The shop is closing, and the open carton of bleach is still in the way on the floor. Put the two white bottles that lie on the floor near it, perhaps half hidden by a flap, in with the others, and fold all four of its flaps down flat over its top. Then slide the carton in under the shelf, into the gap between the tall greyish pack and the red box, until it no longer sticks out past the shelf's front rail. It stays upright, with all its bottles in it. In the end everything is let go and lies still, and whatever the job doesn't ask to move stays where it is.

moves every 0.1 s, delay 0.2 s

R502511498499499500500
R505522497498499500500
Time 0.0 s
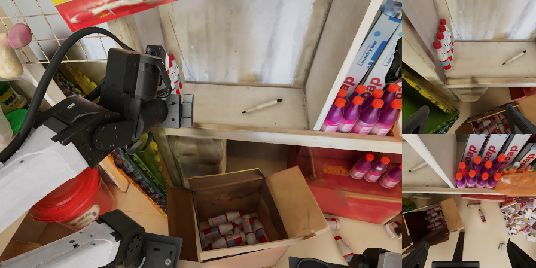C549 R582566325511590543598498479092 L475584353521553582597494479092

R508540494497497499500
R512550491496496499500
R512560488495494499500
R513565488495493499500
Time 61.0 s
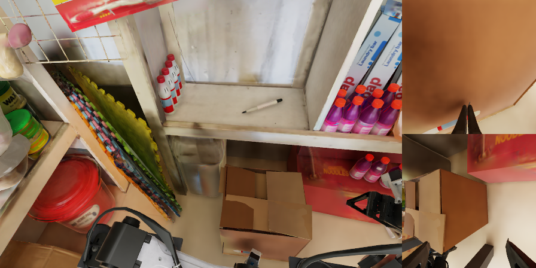C549 R595668313458577547580556480089 L529724305551525582585493449000

L497502502
L497502502
L497502502
L497502502
L497502502
L497502502
L497502502
L497502502
L497502502
L497502502
L498502502
L498501502
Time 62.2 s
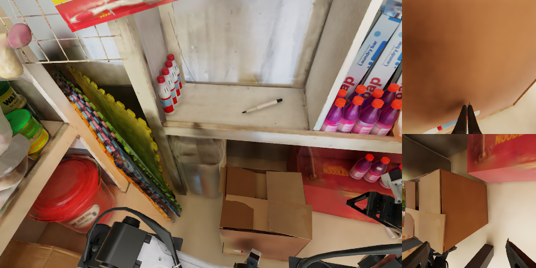C549 R595668313458577547580556480089 L528724305552525582585493448000

L498501502
L498501502
L498501502
L498501502
L498500502
L498500502
L498500502
L498500502
L498500502
L494500499500500501500
L489500497499500502500
L485500499
L487497499499501500500
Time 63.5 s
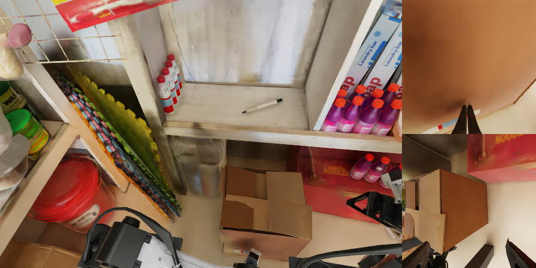C549 R595668313458577547580556480089 L527725305552527581585493448000

L494495501
L496495504500501499500
L496496506502500501500
L494496508504498503500
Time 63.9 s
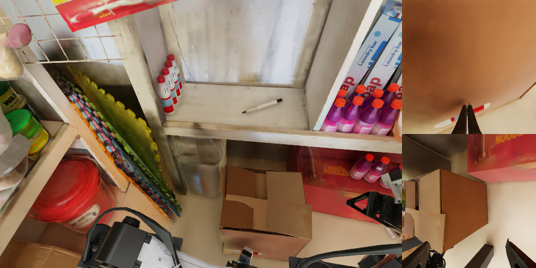C549 R595668313458577547580556480089 L523726306552530580585492448000

L492495510505496504500
L490495512506495504500
L489494514507494503500
L487494516507494504500
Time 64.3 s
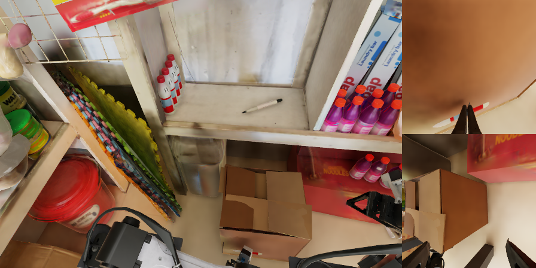C549 R595668313458577547580556480089 L523726306553531579584490447000

L488494518507493503500
L490494518507492503500
L493494518507491502500
L497493517506491500500
L502492518506491498500
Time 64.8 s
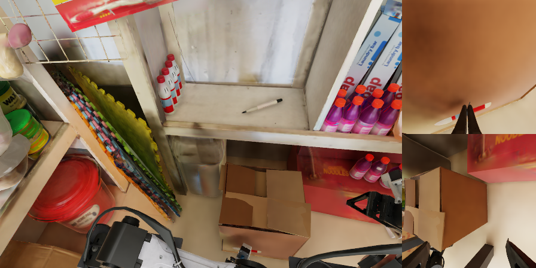C549 R595668313458577547580556480089 L522726308551531580585492449000

L505491518506490497500
L508491518505491497500
L510490518505491497500
L510490518505491498500
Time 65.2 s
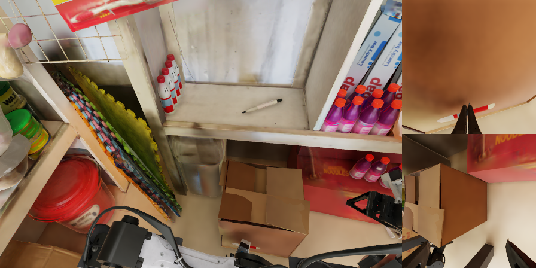C549 R595668313458577547580556480089 L520727313546531583588493454000

L512490517505492498500
L513490517505493498500
L513490517504494498500
L514490517503495497500
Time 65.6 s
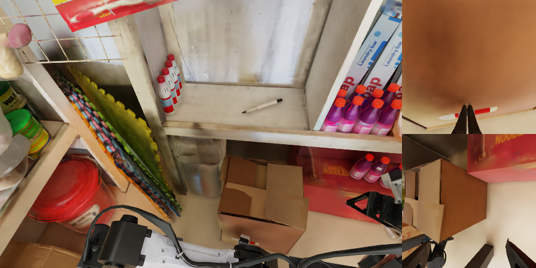C549 R595668313458577547580556480089 L520727318540530587591495460000

L515490516503495497500
L516490516503496498500
L517490516502497497500
L518490516502498497500
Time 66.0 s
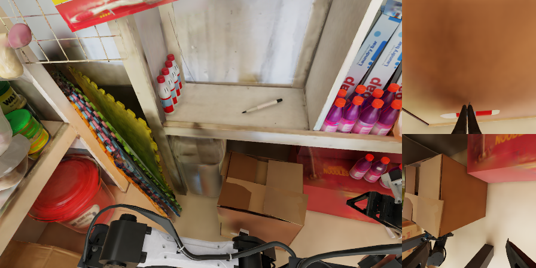C549 R595668313458577547580556480089 L519726322536529589593495464000

L519490516501498497500
L520490515
L520489514501499497500
L522490510501500497500
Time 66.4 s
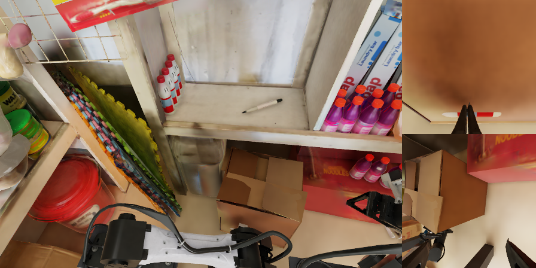C549 R595668313458577547580556480089 L518726327533530590594496466000

L522490506501500496500
L523491501500502496500
L524492498500503496500
L524493496499504496500
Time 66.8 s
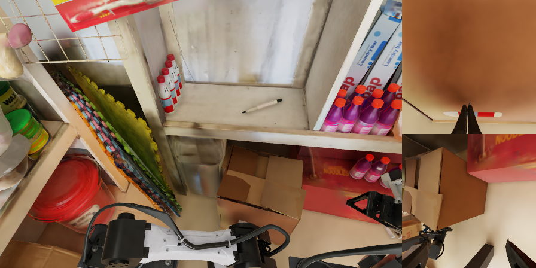C549 R595668313458577547580556480089 L518726329532530590594497467000

L525494493499505496500
L524494487499505496528
L523494481499505496528
L523493478499505496540
L526491477499504494540
L526488482500503493540
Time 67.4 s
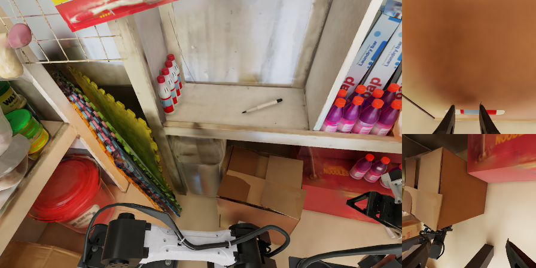C549 R595668313458577547580556480089 L517727328532532589594499466033

L529485487501502491532
L531483490501502491518
L531484490501503492506
L532484490501503492500
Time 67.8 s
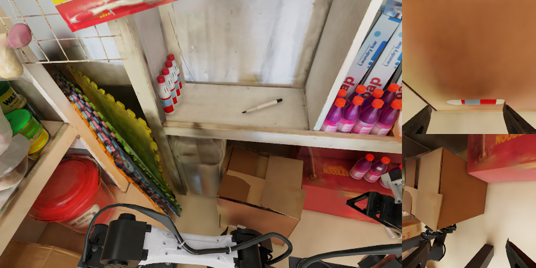C549 R595668313458577547580556480089 L516729326532533589594499466088

L532484490501503493500
L528486492501503493500
L519490495501502495500
L507497498
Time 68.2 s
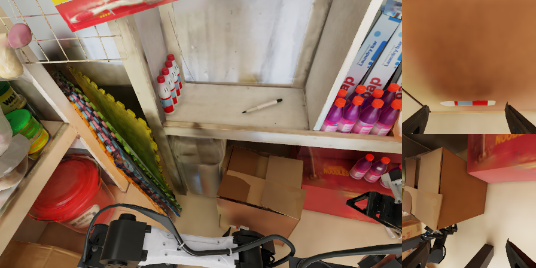C549 R595668313458577547580556480089 L520726324535531588593496464091

hold
hold
hold
hold
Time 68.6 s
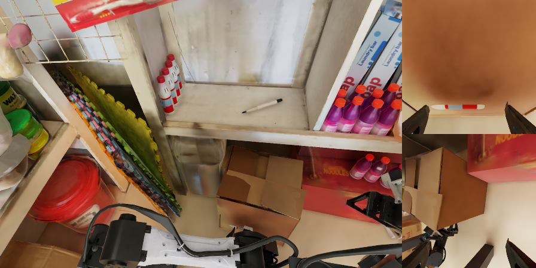C549 R595668313458577547580556480089 L523724323537530588593493464091

hold
hold
L498502500
L498502500
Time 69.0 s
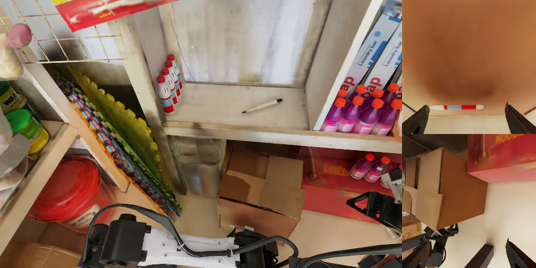C549 R595668313458577547580556480089 L524724323537530588593494463091

L498502500
L497502500
L497502500
L501502506500499500500
L504502513501499500500
L504502515
L497505515500499504500
L493506512500499505500
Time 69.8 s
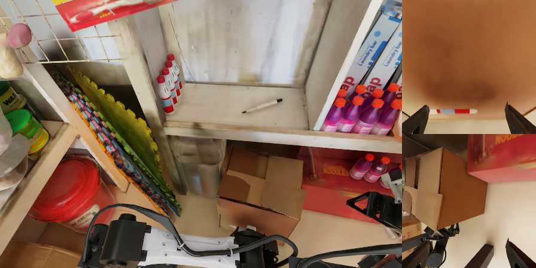C549 R595668313458577547580556480089 L527723324538527588592490463091

L493505511500498503500
L492504514500496503500
L491503517501494502500
L493503519501493502500
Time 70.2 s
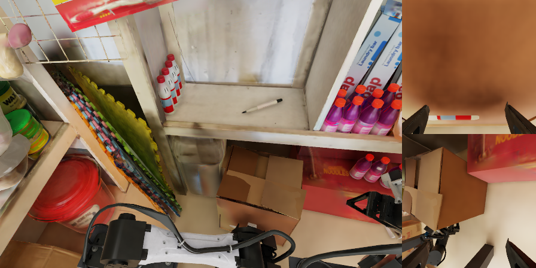C549 R595668313458577547580556480089 L527723326537527589593492463091

L495503521501493502500
L497502522500493501500
L498502524500492501500
L500502526500491501500
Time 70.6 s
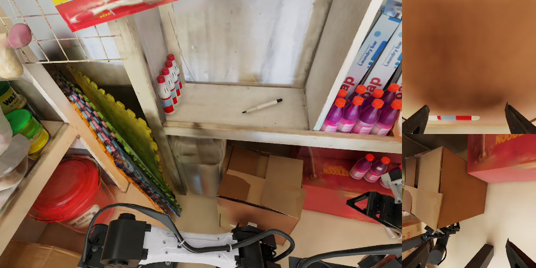C549 R595668313458577547580556480089 L527723327536526589593493464091

L501501527501491500500
L502499529501490500500
L502499531501489500500
L503498531501489500500
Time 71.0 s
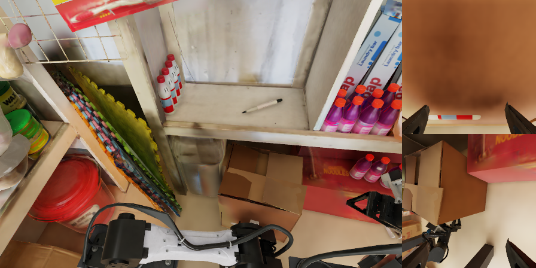C549 R595668313458577547580556480089 L529724329534527590594494466091

L504497533501488499500
L505496535501488498500
L506495535500488497500
L505494536500490496500
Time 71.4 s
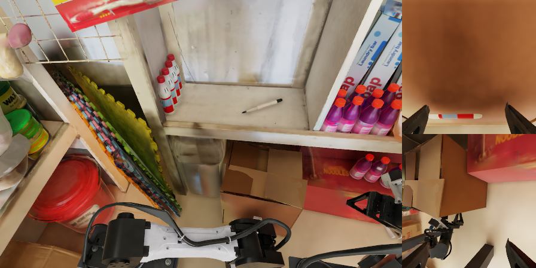C549 R595668313458577547580556480089 L532725333529527592596497471091

L505493536500491495500
L506492538500493495500
L506492538500494495500
L505493538499495496500
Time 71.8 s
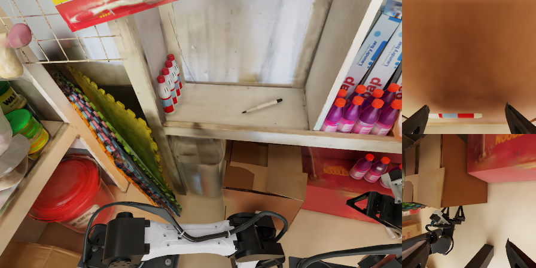C549 R595668313458577547580556480089 L534725338526528593597496475091

L504494537499495497500
L504493537500495497500
L505492538500495497500
L505492539500495497500
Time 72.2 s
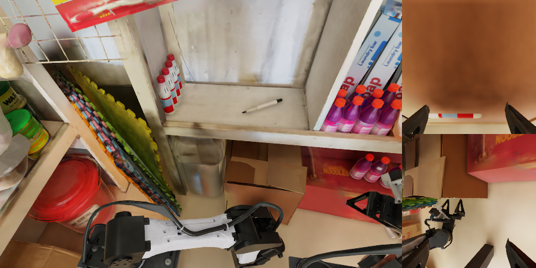C549 R595668313458577547580556480089 L535725344525529593597494476091

L504492540500495497500
L504492540499495497500
L503492540499495497500
L503491540499496497500
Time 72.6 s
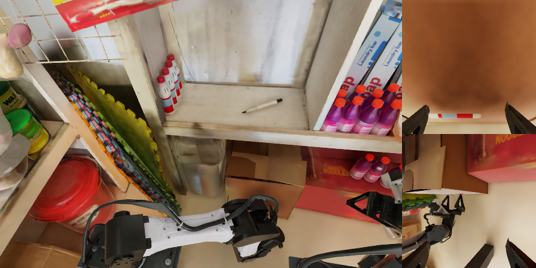C549 R595668313458577547580556480089 L537724350524529593597493477091

L504490542500496497500
L504490543500495497500
L505489544500495497500
L504489543500495496500
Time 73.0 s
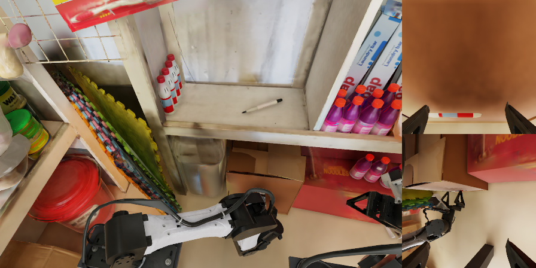C549 R595668313458577547580556480089 L538724355524530592597493477091

L503489542500496496500
L503488542500496496500
L503488541500496497500
L503488540500495496500
